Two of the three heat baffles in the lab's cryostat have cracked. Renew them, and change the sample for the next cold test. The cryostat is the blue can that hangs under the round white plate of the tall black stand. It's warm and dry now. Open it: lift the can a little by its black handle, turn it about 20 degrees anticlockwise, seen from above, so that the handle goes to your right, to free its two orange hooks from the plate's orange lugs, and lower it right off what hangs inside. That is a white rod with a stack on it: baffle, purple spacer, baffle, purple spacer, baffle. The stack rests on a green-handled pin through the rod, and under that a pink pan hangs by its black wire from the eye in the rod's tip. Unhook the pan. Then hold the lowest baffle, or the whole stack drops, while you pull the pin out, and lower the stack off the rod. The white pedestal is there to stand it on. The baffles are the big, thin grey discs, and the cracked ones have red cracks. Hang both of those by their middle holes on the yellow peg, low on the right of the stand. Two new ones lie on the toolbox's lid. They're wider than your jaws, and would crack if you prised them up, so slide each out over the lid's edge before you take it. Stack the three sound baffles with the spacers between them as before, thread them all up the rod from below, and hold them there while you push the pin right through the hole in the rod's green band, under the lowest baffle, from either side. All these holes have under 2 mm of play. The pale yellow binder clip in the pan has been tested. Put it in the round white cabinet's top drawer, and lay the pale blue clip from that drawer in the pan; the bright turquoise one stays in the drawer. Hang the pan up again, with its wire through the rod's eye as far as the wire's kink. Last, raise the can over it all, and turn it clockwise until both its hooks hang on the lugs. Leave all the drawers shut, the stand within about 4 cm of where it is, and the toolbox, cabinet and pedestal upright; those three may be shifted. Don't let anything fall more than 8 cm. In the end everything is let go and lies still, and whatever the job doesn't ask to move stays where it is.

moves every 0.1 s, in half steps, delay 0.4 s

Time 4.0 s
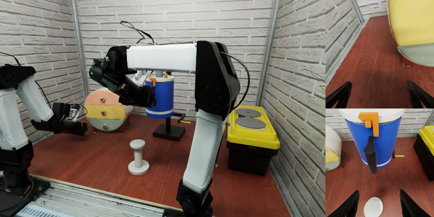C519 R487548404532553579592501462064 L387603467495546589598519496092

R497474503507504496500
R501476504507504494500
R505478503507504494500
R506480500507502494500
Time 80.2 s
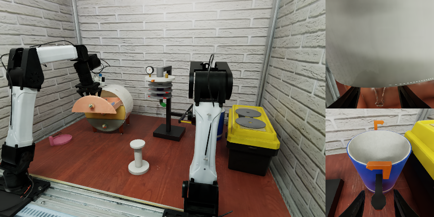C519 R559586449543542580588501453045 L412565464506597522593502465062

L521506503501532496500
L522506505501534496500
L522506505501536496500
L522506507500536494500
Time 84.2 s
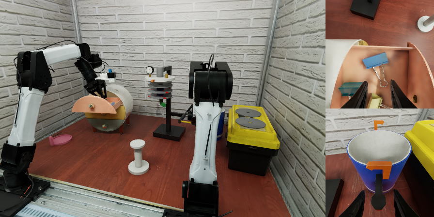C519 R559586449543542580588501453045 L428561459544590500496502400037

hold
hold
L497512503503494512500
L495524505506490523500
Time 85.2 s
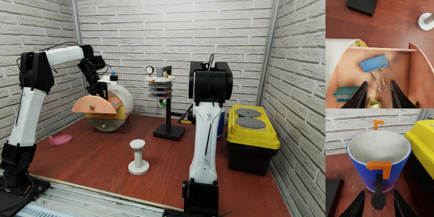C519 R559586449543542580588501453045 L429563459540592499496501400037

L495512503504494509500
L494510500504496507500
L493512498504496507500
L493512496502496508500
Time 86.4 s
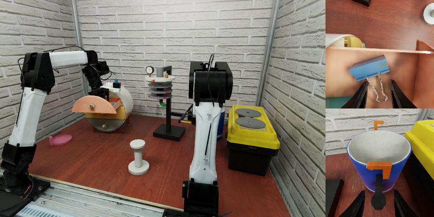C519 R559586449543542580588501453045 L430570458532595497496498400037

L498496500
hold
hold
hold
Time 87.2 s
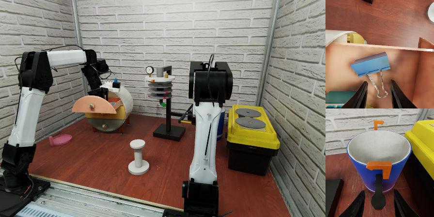C519 R559586449543542580588501453045 L429570458530595501499502400037

L502504500
hold
hold
hold
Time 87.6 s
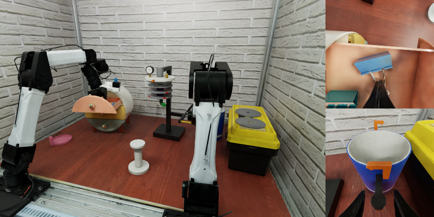C519 R559586449543542580588501453045 L429569459530595502499502400000

L500504502
L501504504
L501504504
L501504504
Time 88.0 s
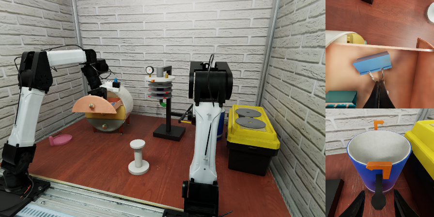C519 R559586449543542580588501453045 L429569458530595501499502400000

hold
hold
hold
L500502500500500500533
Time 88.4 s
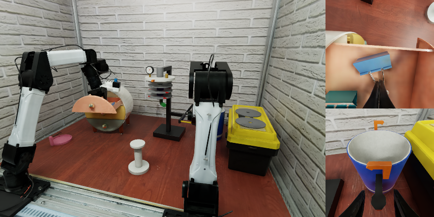C519 R559586449543542580588501453045 L429569458530595501498502400000

L500502500500498500533
L500502500500498500522
hold
hold
hold
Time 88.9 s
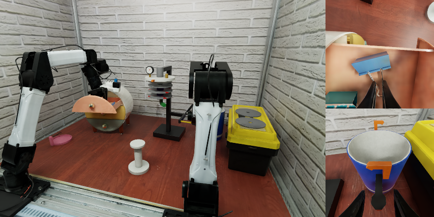C519 R559586449543542580588501453045 L429570458530595501498502400010

L504502499
L508504498500500500500
L510506498
L510508498498502500500
L506508499
L504506501
L502504500
hold
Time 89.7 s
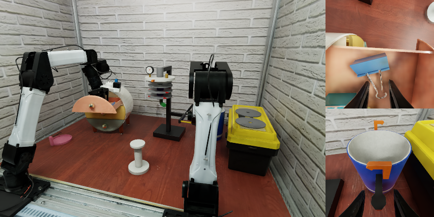C519 R559586449543542580588501453045 L429570458530595501497502400032

hold
hold
L502500500500500500467
L502500500500500500467
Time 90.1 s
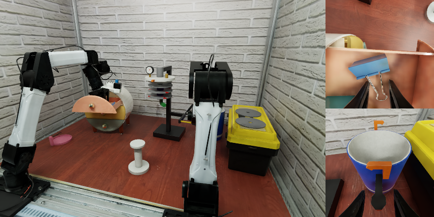C519 R559586449543542580588501453045 L430570458530595500497501400032

L502502500500500500481
L500500502500500500481
L500500502500498500481
hold
hold
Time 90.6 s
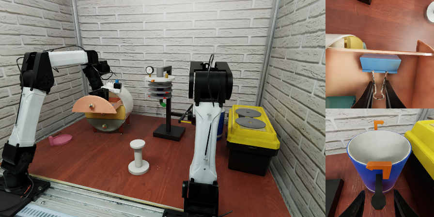C519 R559586449543542580588501453045 L430570458530595500497501400019

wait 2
L497492497500500498490
L492486494498502499490
L494470491498504490490
L498456492497504480490
L493446498500504475490
L484444504502500477490
L488456501504502483490
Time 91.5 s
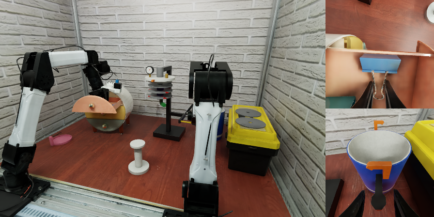C519 R559586449543542580588501453045 L430570458530595500497501400019

L495466495503504487490
L502476491502506491490
L502476491502506493490
L500476494504504493490
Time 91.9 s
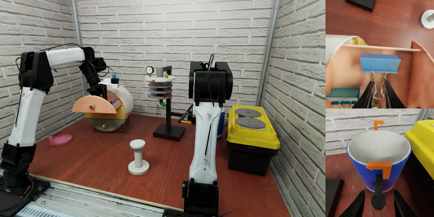C519 R559586449543542580588501453045 L429565459537593500499500400019

L501478496504504493490
L499482496503504495490
L497484497
L497486497
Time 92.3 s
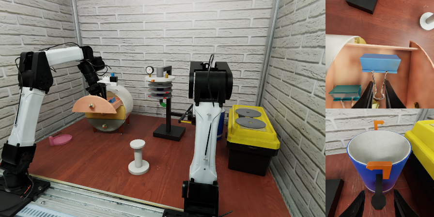C519 R559586449543542580588501453045 L429564459539592499499500400019

L497492497
L500494498
L500494498
L500494498
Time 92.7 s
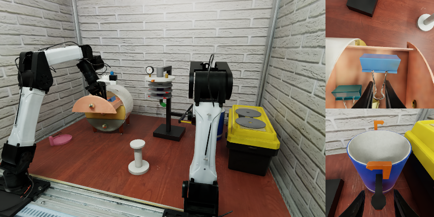C519 R559586449543542580588501453045 L429563458541591499497500400019

L498496499
hold
hold
L500504502
L500504502
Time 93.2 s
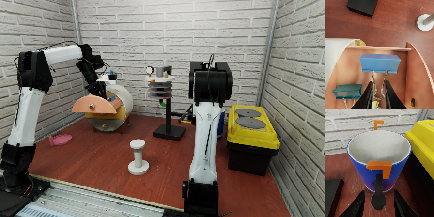C519 R559586449543542580588501453045 L429562458541591499496501400019

L500504502
L500504502
L500504502
L500504500
L481498505501490496490
L459492510504482491490
L442488507504478491490
L441478505506476490490
L449478503505480488490
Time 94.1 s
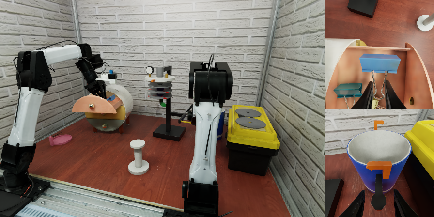C519 R559586449543542580588501453045 L428561458542591500496502400019

L454484499503480489490
L457490501499482490490
L461492500500482492490
L459490500500482492490
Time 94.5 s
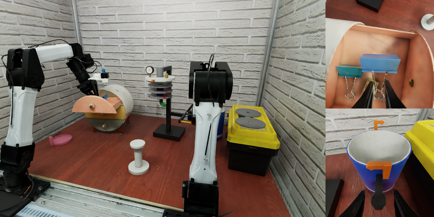C519 R559586449543542580588501453045 L419560459544590505508502400019

L451492496499480490490
L450492498501478489490
L452494500500478492490
L461496502500480492490
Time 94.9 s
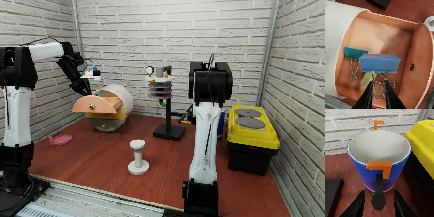C519 R559586449543542580588501453045 L410558459546588510518502402019

L462498506500480492490
L456504505500476492490
L450506507500472492490
L454506508500472492490
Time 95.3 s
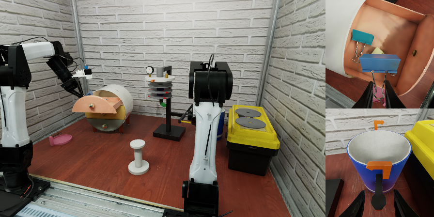C519 R559586449543542580588501453045 L401557458547587515530501404019

L459506510500474494490
L464510513500474494490
L463514516501474496490
L461522516501472496490
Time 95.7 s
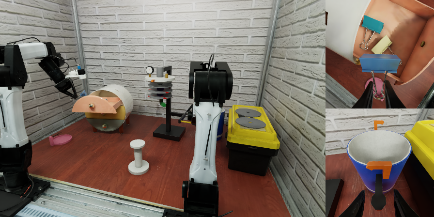C519 R559586449543542580588501453045 L393558459547586520542499409019

L457526517500470498490
L461530516500470500490
L466530519501472504490
L466536519500470508490
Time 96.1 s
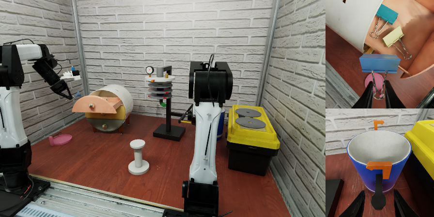C519 R559586449542542580588501453045 L387560460545586525552497415019

L462540522499468511490
L462548520497466513490
L464550520497466513490
L468548519499468513490
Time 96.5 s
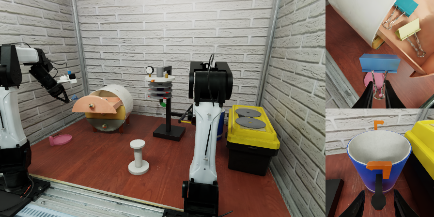C519 R559586449542542580588501453045 L381565461543586529563494423019

L468544521502470514490
L471548522502468514490
L473554523500466516490
L476554521500468516490
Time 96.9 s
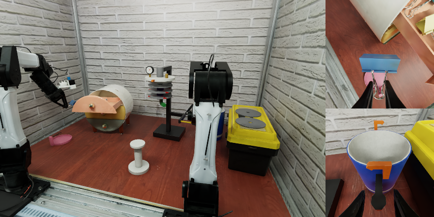C519 R559586449542542580588501453045 L377573462535588530574493433019

L479548522500470516490
L481550523502470516490
L479554524502468516490
L483562521502472514490
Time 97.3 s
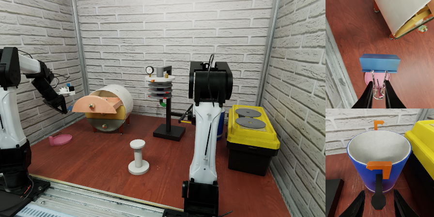C519 R559586449542542580588501453045 L374581463527591532583495445019

L487562522503478514490
L489564523505484511490
L491566523504490509490
L493562520504494507490
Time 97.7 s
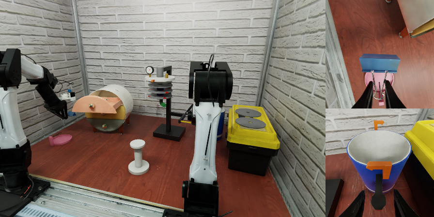C519 R559586449542542580588501453045 L372589463518593532590498456019

L493554514501496506490
L496544509499496504490
L497540505499496504490
L498540500497496505490
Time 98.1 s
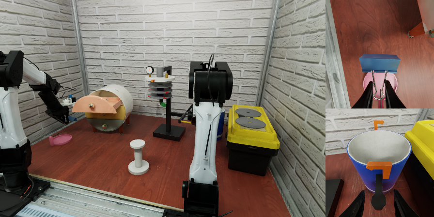C519 R559586449542542580588501453045 L372596464514593534592501461019

L497542497495498505490
L498540499495498505490
L498540499495498505490
L497536497495498505490
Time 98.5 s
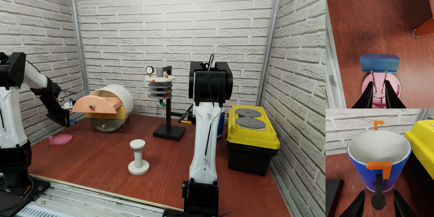C519 R559586449542542580588501453045 L372601465513593534592501462019

L498532499495498505490
L498526500497498505490
L498524500
L498524500
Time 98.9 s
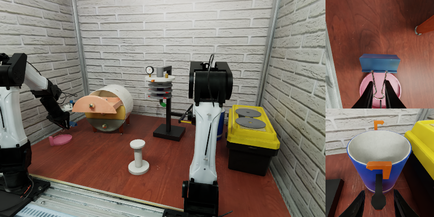C519 R559586449542542580588501453045 L372604464513593533593500462019

L498524500497498505490
L498520500
L498512500
L496504501
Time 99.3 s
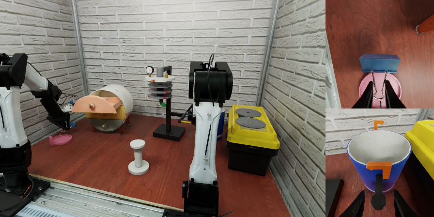C519 R559586449542542580588501453045 L372604464513594533593500462019

hold
hold
hold
hold
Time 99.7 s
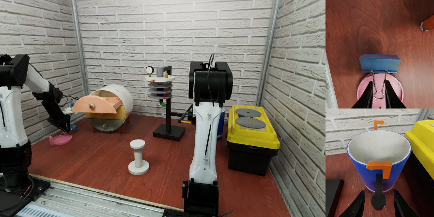C519 R559586449542542580588501453045 L372607464511594531593501463019

L500506494503502497490
L499514490509504496490
L495516472507504496490
L489502464508506498490
L481484466512504499490
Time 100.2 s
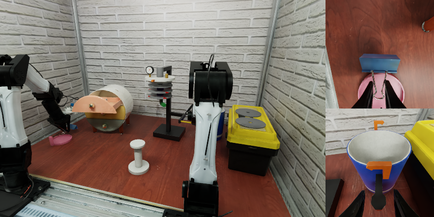C519 R559586449542542580588501453045 L372607464511594532593502463019

L479474468514506498490
L482478470510506499490
L485482475508506498490
L490484486510504498490
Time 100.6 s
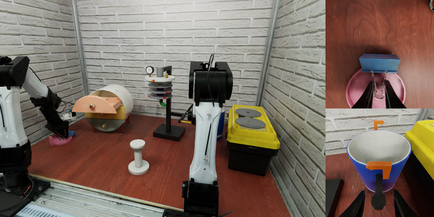C519 R559586449542542580588501453045 L371613457512595529593500463019

L494488491512504497490
L496494501512504499490
L501496510512506499490
L500494515512506499490
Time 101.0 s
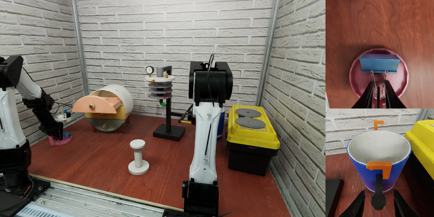C519 R559586449542542580588501453045 L367613451511594531593501464019

L501498512508506498490
L503502505505504497490
L504508501
L505512497499504496490
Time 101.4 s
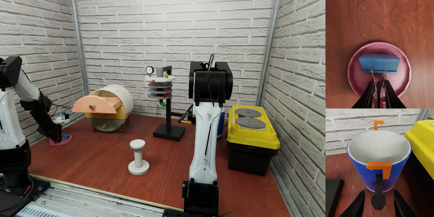C519 R559586449542542580588501453045 L367614450511594533593502464019

L505512497
L505512497
L505510497
L505510497
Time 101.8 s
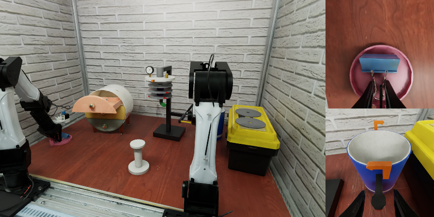C519 R559586449542542580588501453045 L366614451510593535593503464019

L505510497
L505510497
L505510497
L505510497
L505510497
L505510497
L505510497
L505510497
L505510497
R490500478496500501500 L505510497499504496514
R481500457492500502500 L505510497499504496514
R476492440488498503500 L507494480495504495512
R475484436485498506500 L509478456486506493500
R485476448483496506500 L506460449486504493500
R493482456482494509500 L499438449491502496500
R503488464478494510500 L497418472504498499500
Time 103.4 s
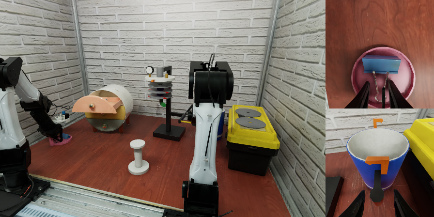C519 R558586446542544580588500453045 L366615452511593536593503464031

R511480472480496509500 L495402495515498502500
R519466479482496509496 L503408503519494501500
R522460482482496509500 L511420503519490501500
R529462484482496509500 L522430498518486499500
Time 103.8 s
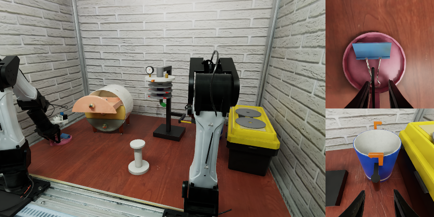C519 R556580439540547579589500454045 L367614446514595529593498463031

R531464486482496509500 L530436496518484497500
R532470488482496509490 L537440491518484497500
R531476490481496507490 L536444487520482497500
R531486494479494507486 L531446486520482499500
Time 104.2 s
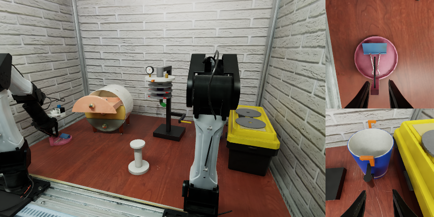C519 R560575436538556574589501454042 L367602445512592536594501465031

R530498496477494508490 L528446489520482499500
R534506495476494510486 L523446494521480501491
R534506495476494510490 L520448497521480501491
R539502498478494510495 L520446497523478500488
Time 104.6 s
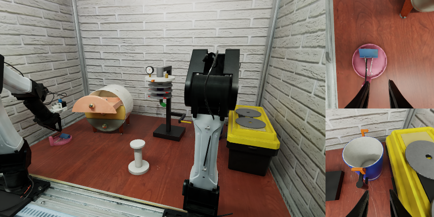C519 R567567435537560571588502453030 L374596443512589545595502469031

R542500502478496510500 L520444499525478500493
R540502502480496509493 L523440500529478499500
R537504501480496509493 L525440502531478498500
R535510499480494509491 L521440503530478496493
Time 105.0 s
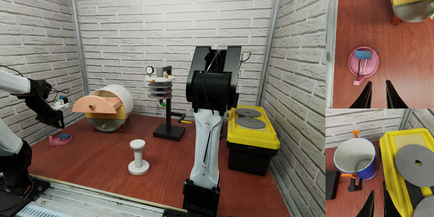C519 R573565436535566567588501453014 L379591442511585551596503473023

R535512499480494511500 L520442505530480496493
R539512500480494511500 L516442506530478496493
R542512502480494511500 L516442506530478495500
R539512500480494511500 L518438508531476494493
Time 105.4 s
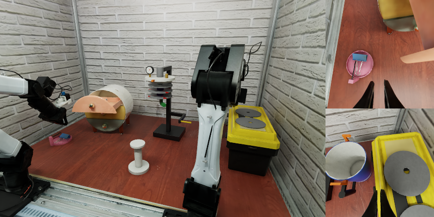C519 R582562437533571562588500452002 L386585440510580559597505477015

R537516499480494511500 L518434508535476491500
R545512505484496510500 L522434507537476491500
R557506512489498507500 L520434507536476489500
R544508509491498506500 L509442510531478490500
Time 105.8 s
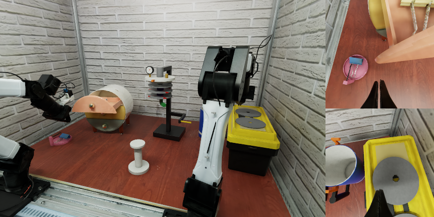C519 R591560439531576557588500452000 L392581439509574566598505481001

R519514501491498506500 L507442511531478490500
R495518495491496506500 L510440508531480490500
R489518497493496506500 L524438504532486488500
R494516500495496505500 L530436505534490487500
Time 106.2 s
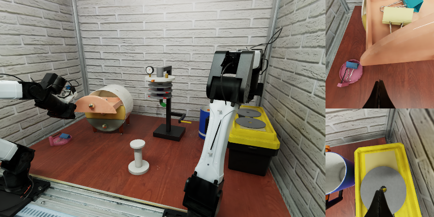C519 R601559441531578554588499452000 L399576438509567574599504484000

R494514500495496505500 L522440515531490486500
R494514500495496505500 L517442527527488485500
R494512501495496503500 L508448539521490486500
R496510501 L508454546518492489500
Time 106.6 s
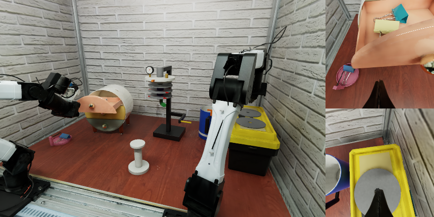C519 R603559441531579553587499451000 L405573438509561579599504486000

R498506500 L507450558518494489500
L507440568522496488500
L511434582522498490500
L515428589524500490500
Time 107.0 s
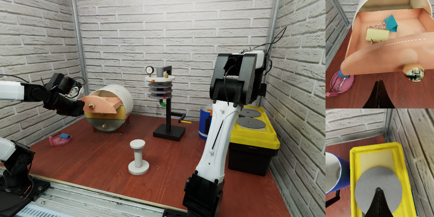C519 R602560440529581552588499452000 L409572441511556582599502486000

L516426593524500490500
L514424594524500490500
L514422594524498490500
L512422596525498492500
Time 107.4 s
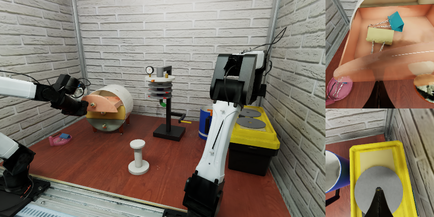C519 R602561440528581551588499453000 L409575448509558581599502488000

L510424586525498492500
L507426577523498492500
L506428564523496492500
L503428561521496495500
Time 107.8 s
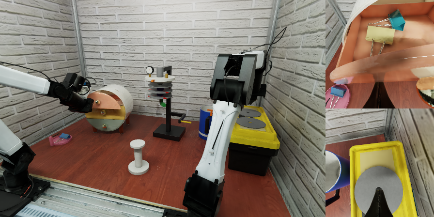C519 R602561440528581551588499453000 L410576461509559580599502488000

L502430547523496494500
L501430535523496494500
L500430525523496494500
L500430523521496495500
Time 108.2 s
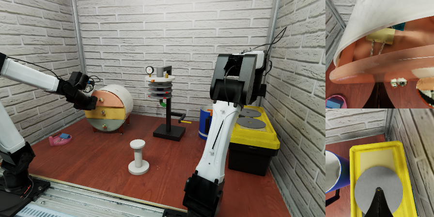C519 R602561440528581551588499453000 L411576469509559580599501488000

L497430513521496495500
L495432505521496495500
L493436498519494495500
L493438496519494495500
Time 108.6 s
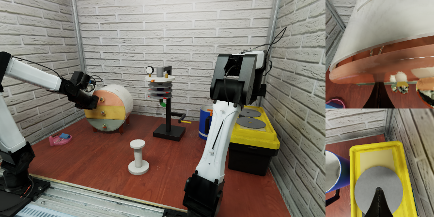C519 R602561440528581551588499453000 L412575472509559580599502488000

L492444492517494496500
L490458486514494497500
L491468482510496498500
L492474477510496498500
L493478481508496498500
